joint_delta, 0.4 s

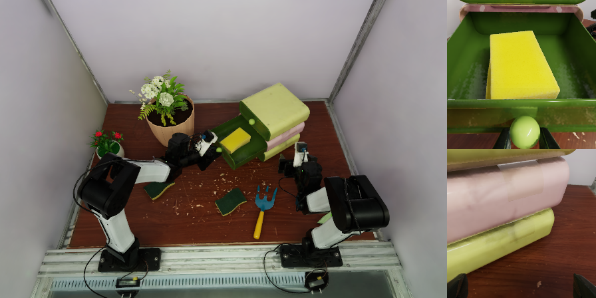R joints 3 88 11 61 3 -2, 356 -296 93, 94 0 -34, 1 -100 4, 89. L joints -29 104 47 31 27 12, 370 9 114, 46 -79 -40, -86 -51 2, 23. Camera -157 -12 920, 56 -1 -83, -2 -100 -1

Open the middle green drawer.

L502480484493494501494
